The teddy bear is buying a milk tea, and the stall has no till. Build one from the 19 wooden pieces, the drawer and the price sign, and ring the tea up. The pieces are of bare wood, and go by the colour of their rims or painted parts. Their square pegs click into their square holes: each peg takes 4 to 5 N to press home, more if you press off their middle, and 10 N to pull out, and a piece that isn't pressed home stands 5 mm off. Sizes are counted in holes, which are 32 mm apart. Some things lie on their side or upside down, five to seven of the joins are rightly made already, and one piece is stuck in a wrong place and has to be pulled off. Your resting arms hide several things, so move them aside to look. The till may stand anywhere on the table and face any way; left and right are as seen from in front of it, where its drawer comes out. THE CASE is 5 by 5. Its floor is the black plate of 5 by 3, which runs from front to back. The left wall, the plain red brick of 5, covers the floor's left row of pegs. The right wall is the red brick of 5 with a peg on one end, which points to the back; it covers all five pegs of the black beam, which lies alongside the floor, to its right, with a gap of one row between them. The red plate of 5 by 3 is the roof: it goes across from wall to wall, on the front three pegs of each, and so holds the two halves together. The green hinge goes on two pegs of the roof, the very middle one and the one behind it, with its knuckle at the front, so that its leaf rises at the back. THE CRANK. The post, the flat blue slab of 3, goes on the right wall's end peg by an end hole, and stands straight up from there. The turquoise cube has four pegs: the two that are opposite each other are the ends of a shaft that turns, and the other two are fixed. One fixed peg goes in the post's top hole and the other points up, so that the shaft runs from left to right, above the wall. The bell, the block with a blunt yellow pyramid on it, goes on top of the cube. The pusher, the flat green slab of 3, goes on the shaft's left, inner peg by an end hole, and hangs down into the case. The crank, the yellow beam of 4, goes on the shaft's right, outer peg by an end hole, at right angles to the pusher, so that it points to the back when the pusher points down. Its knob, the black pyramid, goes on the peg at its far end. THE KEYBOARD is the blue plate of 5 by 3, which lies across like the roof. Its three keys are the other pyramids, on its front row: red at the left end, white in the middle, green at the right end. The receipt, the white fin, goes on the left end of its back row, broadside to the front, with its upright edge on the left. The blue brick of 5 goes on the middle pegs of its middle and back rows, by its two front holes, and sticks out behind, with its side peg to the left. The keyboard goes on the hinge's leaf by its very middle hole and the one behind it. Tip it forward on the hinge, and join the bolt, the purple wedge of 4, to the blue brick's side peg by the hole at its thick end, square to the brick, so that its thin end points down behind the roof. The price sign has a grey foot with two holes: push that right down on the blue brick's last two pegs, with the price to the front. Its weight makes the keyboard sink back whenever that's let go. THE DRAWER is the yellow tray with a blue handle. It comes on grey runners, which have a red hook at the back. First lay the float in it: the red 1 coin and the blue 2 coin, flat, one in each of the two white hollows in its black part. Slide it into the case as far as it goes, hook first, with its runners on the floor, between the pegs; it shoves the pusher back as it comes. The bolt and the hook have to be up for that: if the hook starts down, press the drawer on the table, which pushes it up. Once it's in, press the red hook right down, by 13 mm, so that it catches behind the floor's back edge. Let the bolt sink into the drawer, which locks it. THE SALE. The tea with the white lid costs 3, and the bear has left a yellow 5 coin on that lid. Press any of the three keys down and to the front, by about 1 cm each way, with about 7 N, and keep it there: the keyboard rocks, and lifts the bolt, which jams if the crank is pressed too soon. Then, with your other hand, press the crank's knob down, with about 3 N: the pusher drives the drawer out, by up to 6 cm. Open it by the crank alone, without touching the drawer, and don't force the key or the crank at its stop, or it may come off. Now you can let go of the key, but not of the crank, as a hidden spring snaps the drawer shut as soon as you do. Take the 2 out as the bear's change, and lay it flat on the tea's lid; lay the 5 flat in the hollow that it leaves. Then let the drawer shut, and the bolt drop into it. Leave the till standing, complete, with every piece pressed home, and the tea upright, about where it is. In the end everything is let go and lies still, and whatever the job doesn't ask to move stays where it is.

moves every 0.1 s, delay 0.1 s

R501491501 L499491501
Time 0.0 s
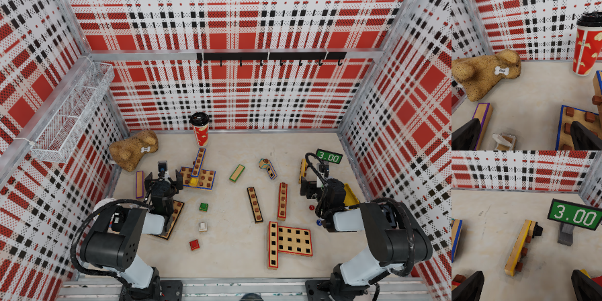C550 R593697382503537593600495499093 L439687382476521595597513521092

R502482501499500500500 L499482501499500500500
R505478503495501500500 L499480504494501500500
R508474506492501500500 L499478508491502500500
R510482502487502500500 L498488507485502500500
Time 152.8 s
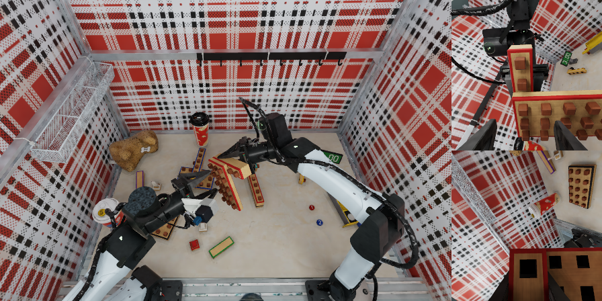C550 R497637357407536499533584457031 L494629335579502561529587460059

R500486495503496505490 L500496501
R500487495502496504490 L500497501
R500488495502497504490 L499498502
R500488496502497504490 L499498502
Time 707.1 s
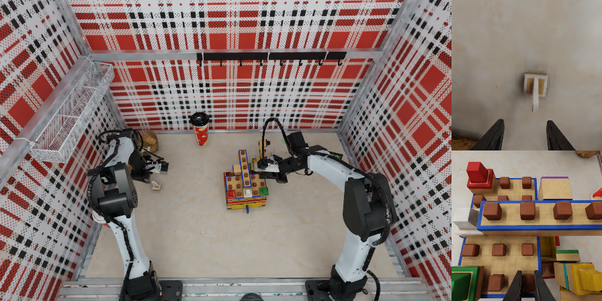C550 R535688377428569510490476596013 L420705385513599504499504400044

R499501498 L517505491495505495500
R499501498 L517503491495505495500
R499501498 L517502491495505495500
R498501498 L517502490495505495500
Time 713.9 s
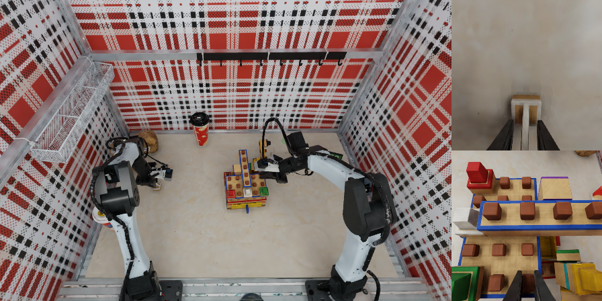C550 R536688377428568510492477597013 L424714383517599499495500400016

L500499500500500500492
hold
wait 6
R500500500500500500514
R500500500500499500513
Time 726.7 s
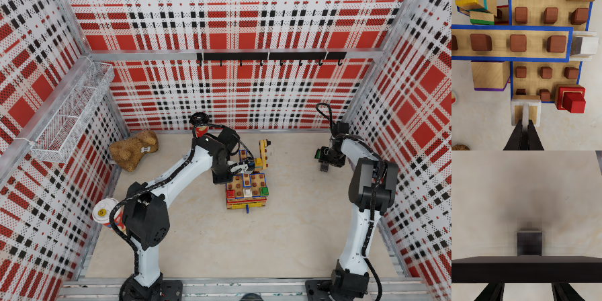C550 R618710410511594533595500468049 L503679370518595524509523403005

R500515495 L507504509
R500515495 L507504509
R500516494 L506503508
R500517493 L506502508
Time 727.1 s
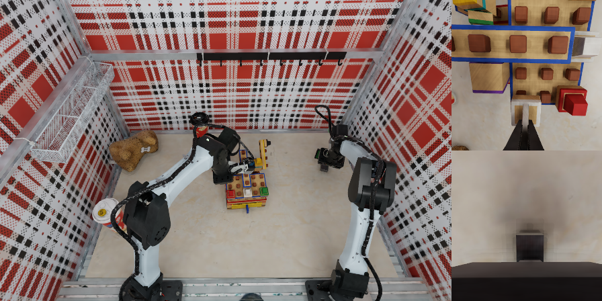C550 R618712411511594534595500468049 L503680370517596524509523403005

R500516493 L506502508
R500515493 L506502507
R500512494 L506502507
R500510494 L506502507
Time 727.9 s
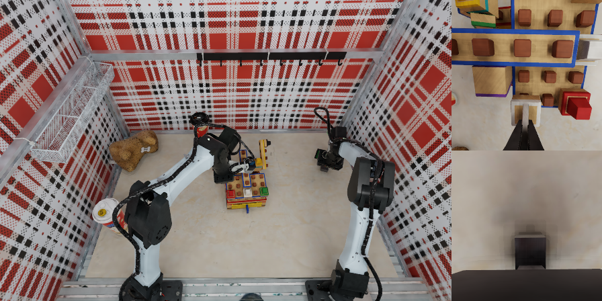C550 R618715411511594534595500468049 L504681372518595524509523403005

R500508493 L502500502
R500508493
R500507494
R500504496
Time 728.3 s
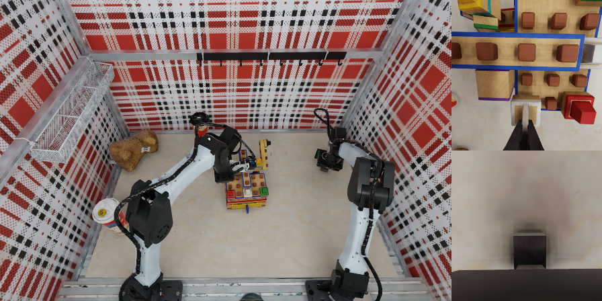C550 R618717409511594532595500468049 L504681373518595525509523403005

R500502498
hold
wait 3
R500500499500500500468 L500501500499500500496
R500500500500500500469 L500502500
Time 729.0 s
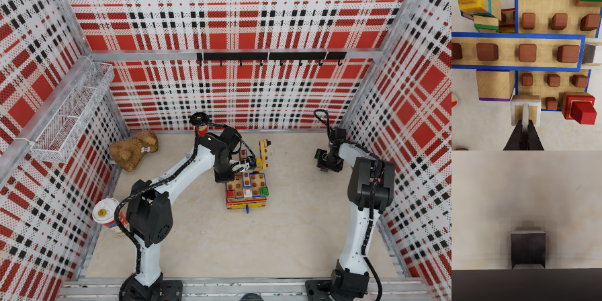C550 R618717409511594532595500468042 L504681373518595525509524403005

R500499500500500500483 L500503499
R500499500500500500487 L499504499498500501496
R500499500500501500487 L499504499
R500499500500500500487 L498505499
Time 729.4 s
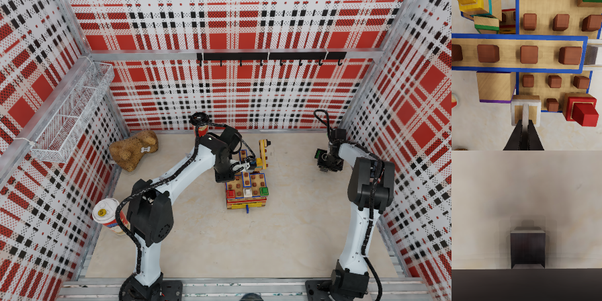C550 R618717409511594532595500468032 L505681373518595524509523403005

L499505499
L500506499
L500507500499500501496
L499508500
L499508500
L499508500
L499508500
L499508500
L499508500
L500507500
L499507500
L500507500
L501498499500500500496
L502489499502500498496
L501490497
L500491496501500498496
L499493495500500499496
L499494494
L499495494
L498497494499500500496
L498499495
L498500496
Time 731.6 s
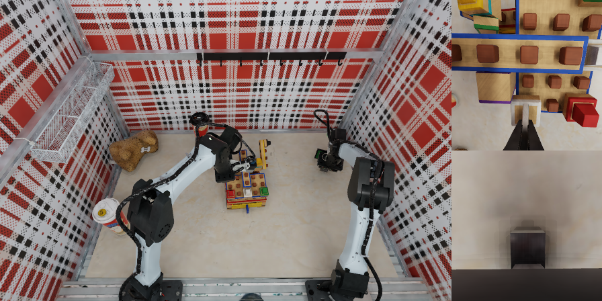C550 R618717409511594532595499468032 L505681373518595525509523403005

L499501497
L499502498500500500496
L499503499
L500504500
L500504500
L500504500
L500504500
L500504500
L500504500
L500504500
L500504500
L500504500
L502492499502501499496
L504481498504501498496
L505478498505501497496
L504475499505501496496
L503477499505501496496
L503478499505501496496
L502481499504501497496
L501484499503501498496
L501487499503501498496
L500490499502501499496
L500491498
L499493498501500500496
L498496498
L497498498500500501496
L498498497
L499498497
L499498497
L498498497
L498498497
L499498497
L499498497
L499498497
L499498497
L499498497
L499498497
L498498497
L498498497
L498498497
L499498497
L498498497
L498498497
L498498497
L498498497
L498498497
L498498497
L498498497
L498498497
L499498497
L498498497
L498499495499501501496
L497501493498501502496
L496502491497501502496
L495503489496501503496
L493505488495501503496
L493506487495501504496
L492507486494501504496
L492506487494501504496
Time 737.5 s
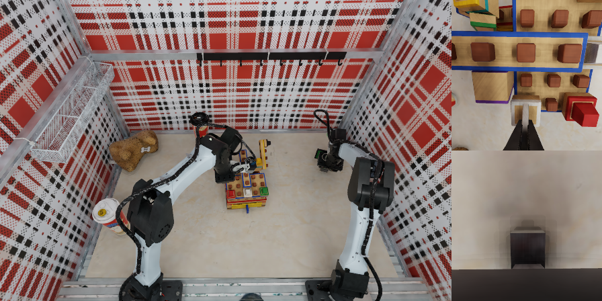C550 R618717409511594532595499468032 L504682373517596524509523403005

L491507486493501504496
L490509485493500505496
L492508487494501504496
L493507489495501504496
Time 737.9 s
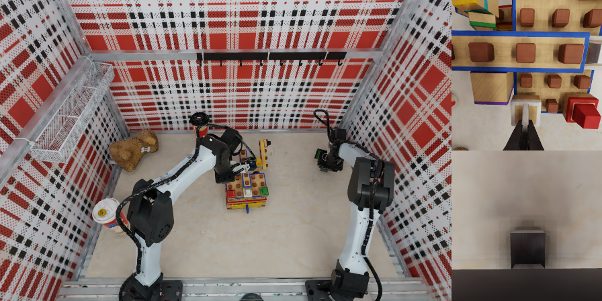C550 R618717409511594532595499468032 L504682373517595525509523403005

L494505491496501503496
L495504494497501502496
L496504494497501502496
L497502497498500501496
L499501499499501500496
L500501500
L500501498
L500501498
L500501498
L500501498
L500501498
L500501498
L500501498
L500501498
hold
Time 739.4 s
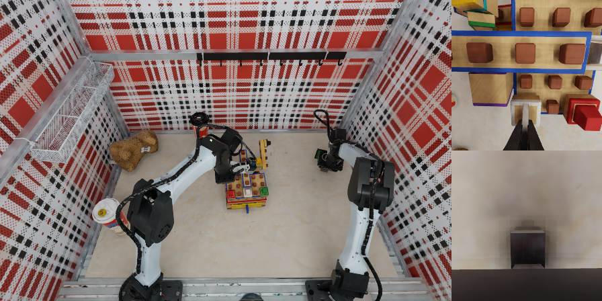C550 R618717409511594532595499468032 L504683373516595525509524403005

L500502499
L500504500
L499507500499499501496
L498510500
L497513499497499501496
L496513498497499502496
L495516498496499502496
L494518497496499503496
L494521497495498503496
L493522497495498504496
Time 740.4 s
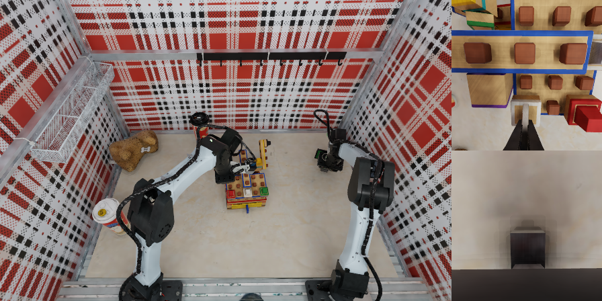C550 R618717409511594532595499468032 L504684373516596525508524403005

L492523496495498504496
L491525496494498505496
L491526495494498505496
L500500500500500500496
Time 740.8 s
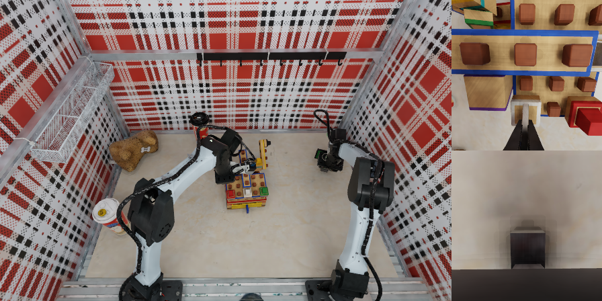C550 R618717409511594532595499468032 L504684373516596524509523403005

hold
L500500500
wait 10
L500500500500500500520
L500500500500500500520
L500500500500500500514
L501496502
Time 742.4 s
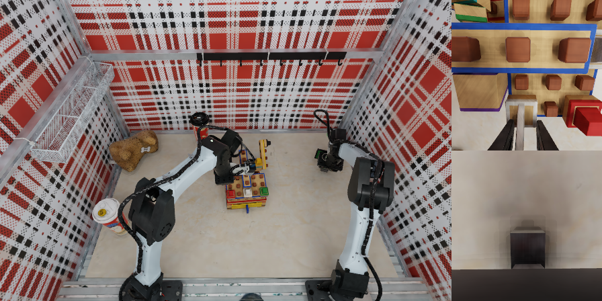C550 R618717409511594532595499468032 L504685372515596522508521403023

L501496502
L501496502
R500490500 L501486500
R500480501 L502475497
R494462503 L500457493502500498500
R488446505501498499490 L498443490503500497500
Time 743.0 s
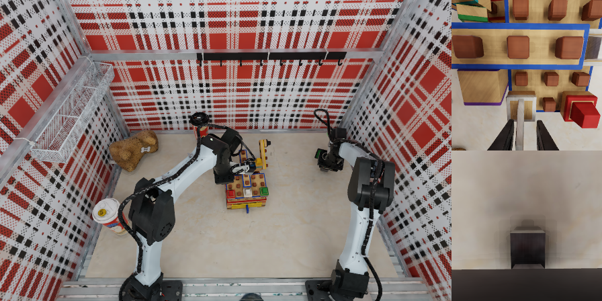C550 R618714409511595531595499468032 L504681372515596522508521403024

R472437506502496499490 L496443495501497491500
R459433505502495498490 L495445500499494484500
R450442502502495498490 L495460503498493481500
R451455499502495499490 L494473506497493480500
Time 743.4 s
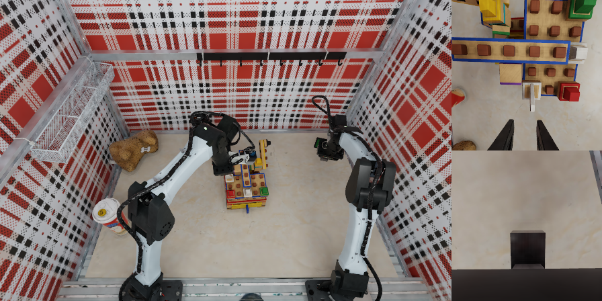C550 R611699413511593534596499472032 L503668373522595523512521403024

R458466495501497499490 L498481506498494480500
R474477494 L504482503500497483500
R475475496502499498490 L505481505503497482500
R471473497504499498490 L504478508505497480500
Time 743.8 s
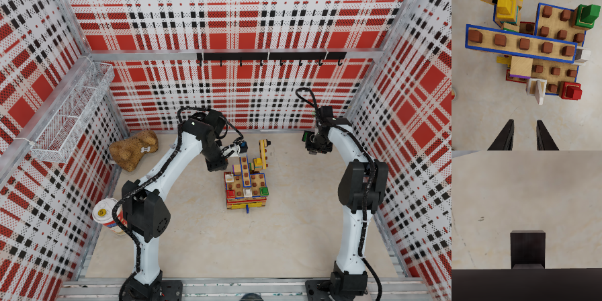C550 R597690413510593535597499477032 L501668375533593518521512403024

R463469498505497498490 L501477510505496478500
R467469499505497499490 L502475511506497481500
R467467499507497499490 L503475511507497480500
R469467497507498499490 L503476509507498479500
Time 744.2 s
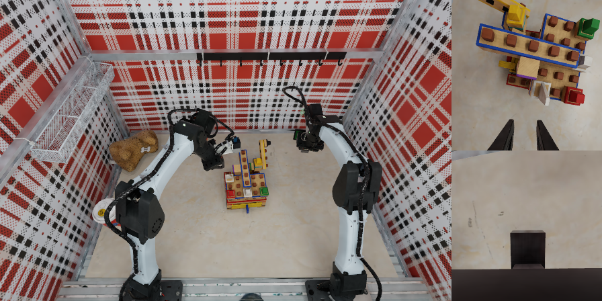C550 R586686413508592537598498483032 L499668378545587519527507404024

R465466495507498498490 L500477509507498478500
R471470496506499499490 L500475510508498481500
R467470495506498499490 L501476510509499481500
R468470493507498499490 L500478509509499480500
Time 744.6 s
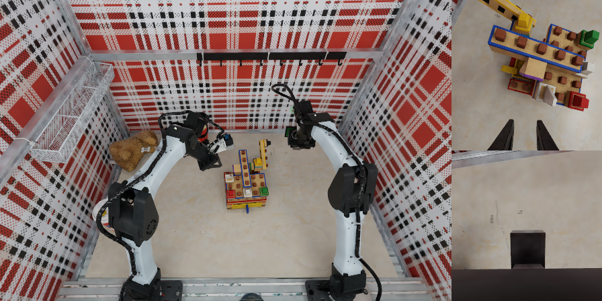C550 R576681412508591540599498486032 L496669380554582520532503405024

R465468491507498499490 L497480508509499478500
R471470493507498500490 L498478509509499481500
R469469492507498500490 L499482508511500481500
R469469491508498500490 L499487507511501481500
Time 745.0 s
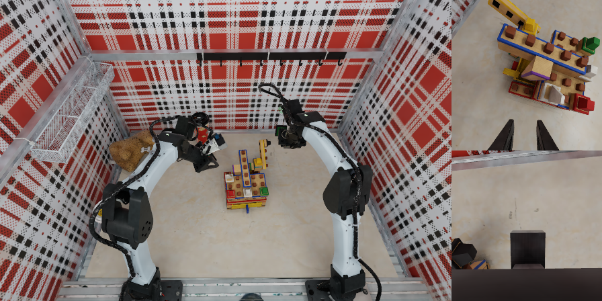C550 R564676410506590544600498491032 L493672382565572523535498406024

R465468488508498500490 L496494505511500480500
R471471490507498501490 L497488508511500484500
R470470489507498501490 L500491506512501486500
R471470488508499501490 L502493505513502487500
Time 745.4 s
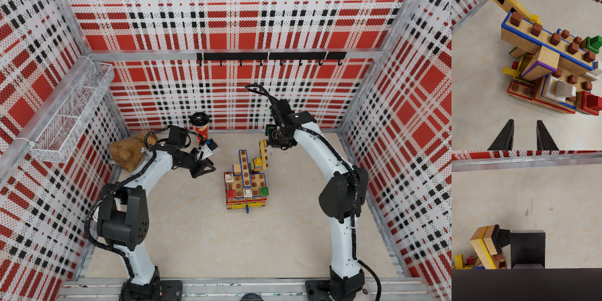C550 R554672407504588547600498495032 L490678381572565524537494407024

R468469485508498501490 L500504501512502488500
R473471487507499501490 L499499502511501490500
R471471485507498502490 L500492504512501491500
R472471484507498502490 L501489504512501491500
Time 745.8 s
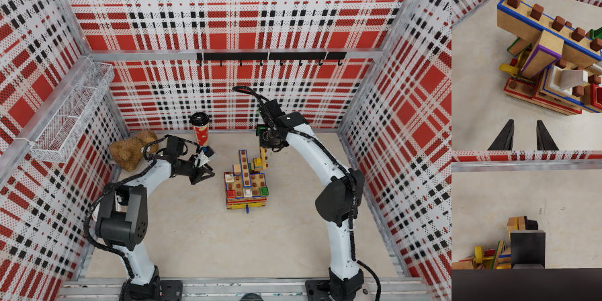C550 R543667403501586551600499500032 L489686380576559526536494407024

R469472480507498501490 L500493501511501492500
R475474483506498501490 L500491500509501493500
R473475481506498501490 L501485503509501494500
R474477479505498501490 L502480504509501495500
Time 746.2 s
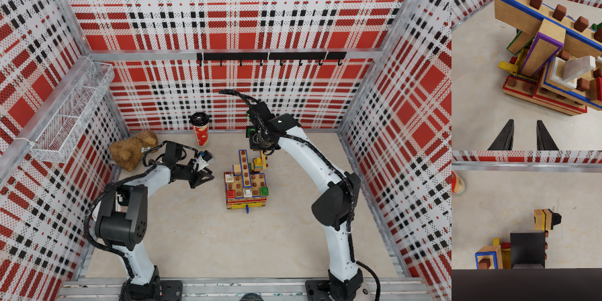C550 R534664398498585552600499504032 L489689379578556527536494407024

R471478476505498501490 L502481504508501495500
R476479480505499501490 L502482502507501496500
R479488483504499501490 L501483501506501496500
R486496487503500500490 L501484501506501496500
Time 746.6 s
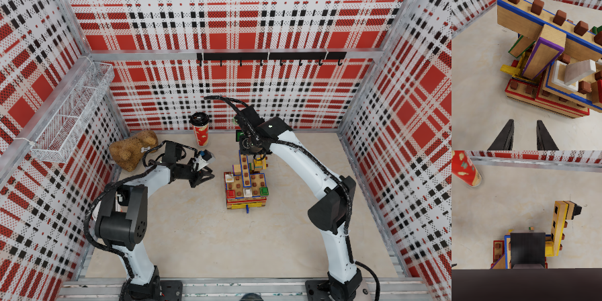C550 R523662390495585553600500509032 L489689380579555528536496407024

R488501489502500499490 L501484501506501496500
R490504491 L501484501506501496500
R489502493502500499490 L501484501506501496500
R493504497 L501484501506501496500
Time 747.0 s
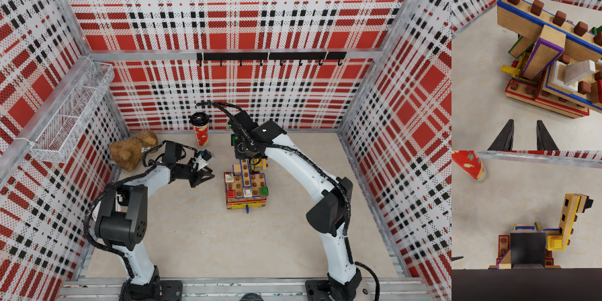C550 R520664387496586552599498511032 L489688380579554528536496407024

R497504501503501500490 L501485501505501497500
R500507504503502500490 L501486500504501498500
R500506504503502500490 L501491500503500499500
R500501506504502501490 L501495500
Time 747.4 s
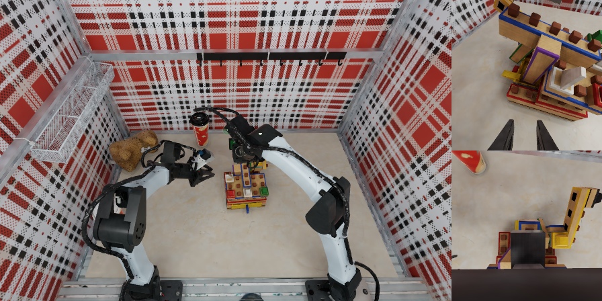C550 R520668386497587550599497511032 L489686380581551530535499406024

R500499506505502502490 L500496500
R500499505505502502490 L500497500
R500497504504501501490 L500497500
R500490504505501502490 L500497500
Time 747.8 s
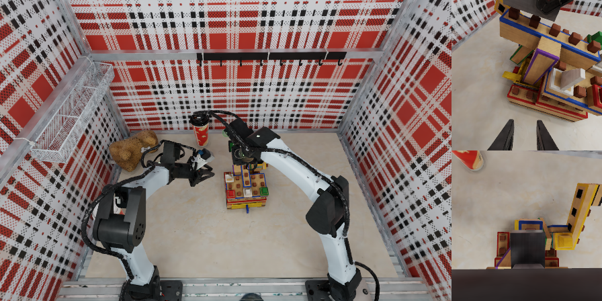C550 R519671387497587550599497511032 L489685380581551530535499406024

R500488504505501502490 L500497500
R500488504505501502490 L500497500
R500488503505501502490 L500497500
R500489503505501502490
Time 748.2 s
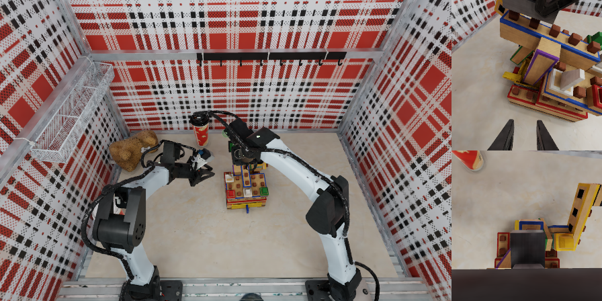C550 R519671387497586550599497511032 L489685380581551530535499406024

R501489503505501502490
R501489502505501501490
R501489502504501501490
R501489502504501501490
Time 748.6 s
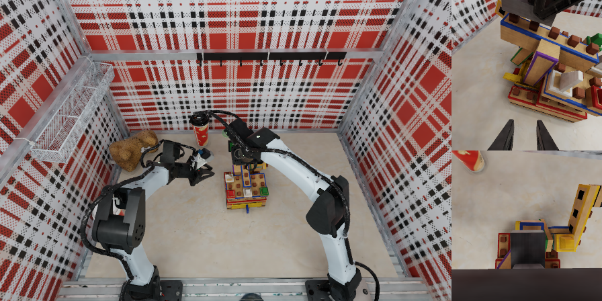C550 R519671387497586551599497511032 L489684380581550530535500406024

R501489502504501501490
R501489502504501501490
R501489502504501501490
R501489502504501501490
R501489502504501501490
R501491502504501501490
R500494502
hold
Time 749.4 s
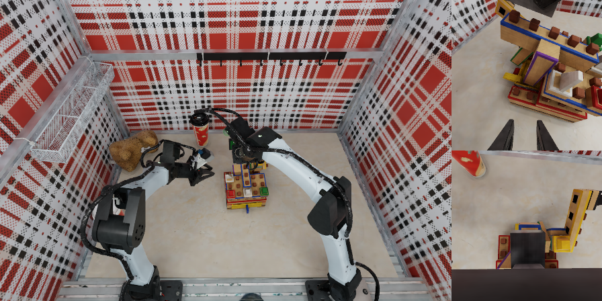C550 R519668388496585553599498510032 L489684380581550530535500406024

R500503500
R500503500
R500503500
R500503500
R500503500
R500503500
R500503500
R500504500
R500505501
R501507501
R501508501
R500508501
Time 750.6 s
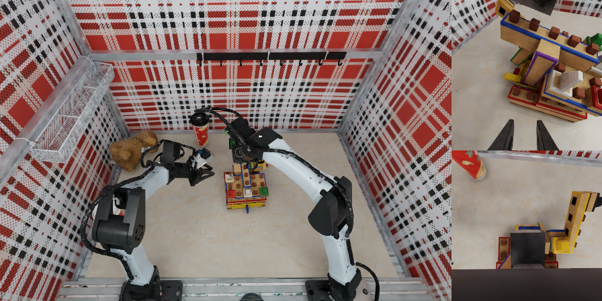C550 R519668388496584554600498510032 L489684380581551530535500406024

R500507502500501501490
R499507502
R500508502
R500507502
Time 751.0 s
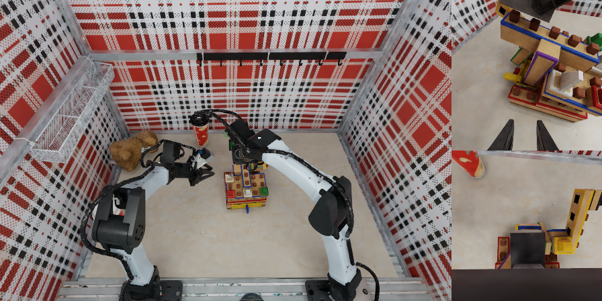C550 R519670388497584554600498510032 L489684380581551531536500407024

R500506502
R501505503
R501505502
R501504502
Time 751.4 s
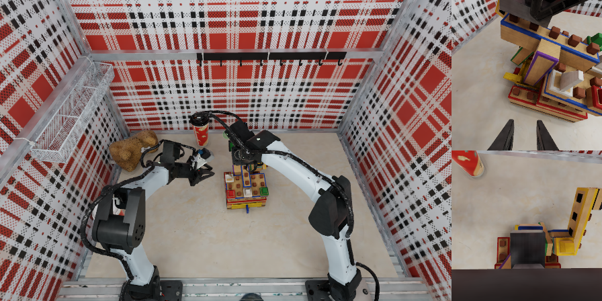C550 R519672388497584554600498509032 L489684381581551531536500407024

R501502501
R501502501
R501502501
R501502501
R501502500
R501502500
R501502501
R501502500
R501502500
R501502500
R501502501
R501502501
R501502500
R501502500
R501502500
R501502500
R501502500
R501502500
R501502501
R501502500
R501502500
R501502500
hold
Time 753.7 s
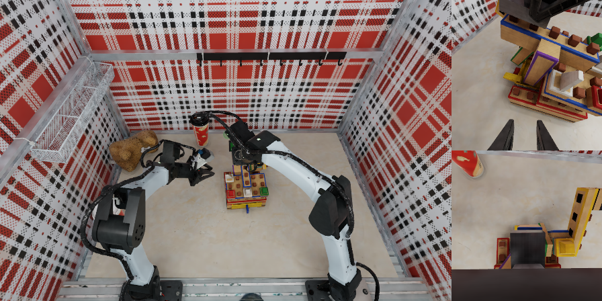C550 R519672389497584554600498509032 L489684380581551531536500407024

hold
R501502501
R501501501
hold
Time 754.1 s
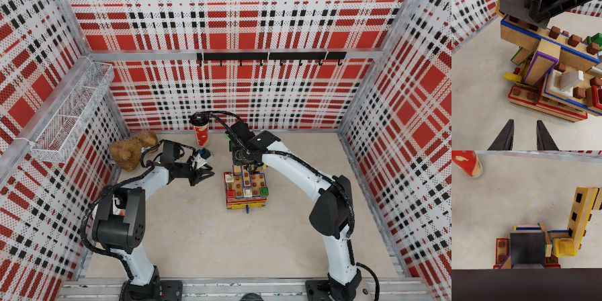C550 R520673389497584554600498509032 L489684380581551531536500407024

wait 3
R499501500
R499502499
R499503499
R499503499
R499503500
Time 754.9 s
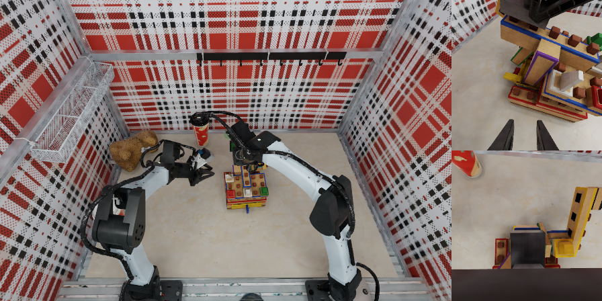C550 R520673389497584554600498509032 L489684380581551531536500407024

R498502500499500500490
R499502501
R500502502
R499503502
R498504502
R497504502
R497503502
R497504502
R497503502
R497504502
R497504502
R497504502
R497504502
R497504502
R497503502
